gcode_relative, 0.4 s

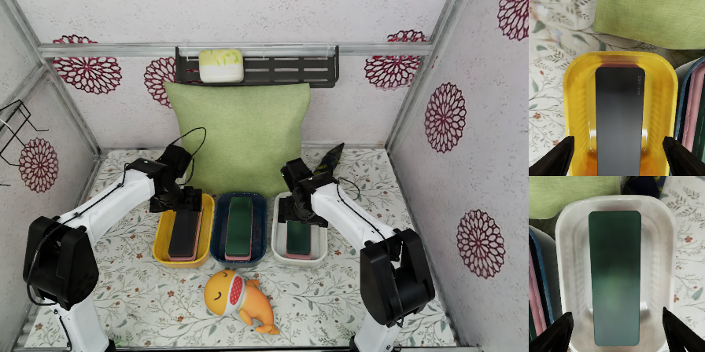R 359 -184 126, 31 -3 -95, -12 -99 0, 86. L 399 164 129, 29 0 -96, -1 -100 0, 86. Camera -108 -69 878, 64 -1 -77, -2 -100 0

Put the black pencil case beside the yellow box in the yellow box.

M2
